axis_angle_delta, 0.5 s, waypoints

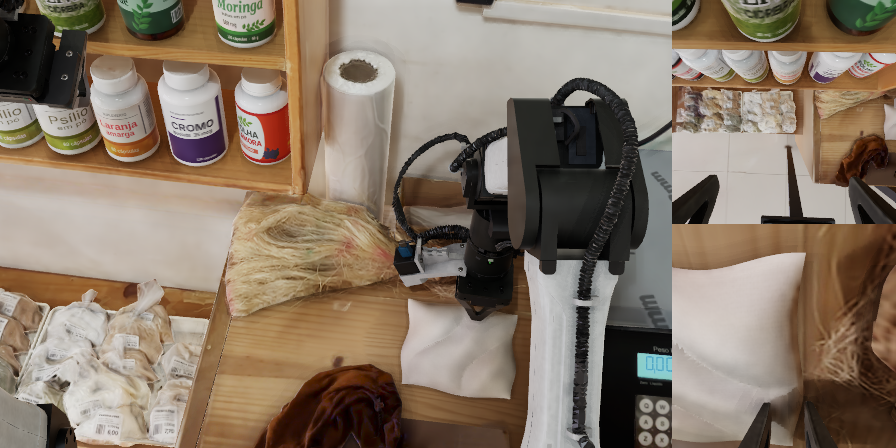R 379 -178 18, -2 0 -100, 100 -2 -2, 23. L 272 274 416, 48 1 -88, 2 -100 0, 94. Camera -233 -80 871, 65 10 -76, 15 -99 0

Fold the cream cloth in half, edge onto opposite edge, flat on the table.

right position: 0.2 0.0 -0.1; rotation: 0.62 -0.78 -0.01 0.3; gripper: 0.0
left position: 0.0 0.0 0.0
